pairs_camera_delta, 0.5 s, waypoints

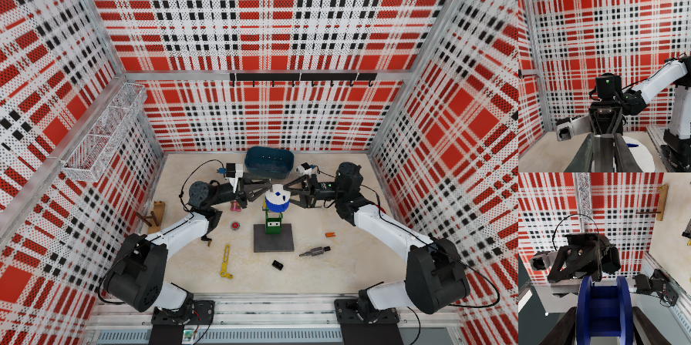R 87 62 708, -100 2 -1, 0 65 76, 47. L 23 30 657, 95 -25 -16, 11 79 -60, 18. Camera 895, 0 -64 -77

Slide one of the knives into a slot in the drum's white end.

R: position x=+0 y=-2 z=-1 rotation rx=+1.1 ry=-0.3 rz=+0.3 grip=-13 | L: position x=+3 y=+5 z=+6 rotation rx=-2.0 ry=+0.1 rz=+1.7 grip=-13
